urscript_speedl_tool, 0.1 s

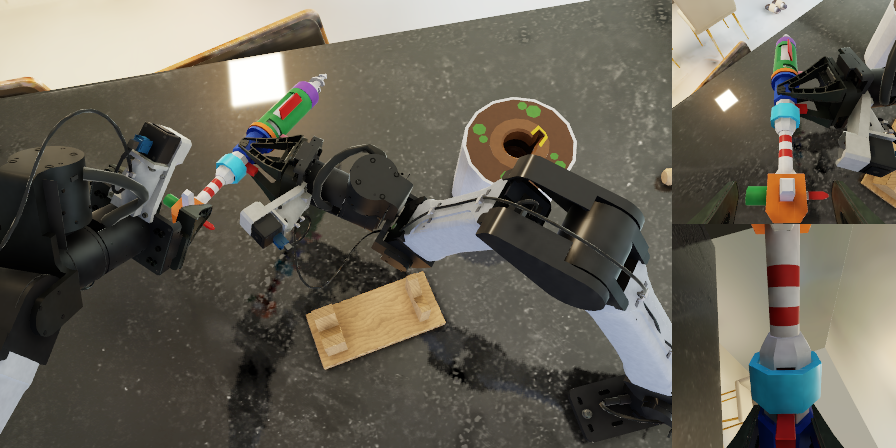R -171 651 377, -90 -17 40, 26 -95 17, 30. L -225 575 277, 34 66 67, 84 11 -54, 65. Camera 844, -8 92 38, 100 8 0

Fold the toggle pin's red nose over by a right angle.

speedl(in_tool([0.000, 0.000, 0.000, 0.00, 0.00, 0.00]), a=5) # right
rq_move(255) # right
speedl(in_tool([-0.001, -0.012, 0.019, 0.02, 0.06, 0.01]), a=5) # left
rq_move(74) # left
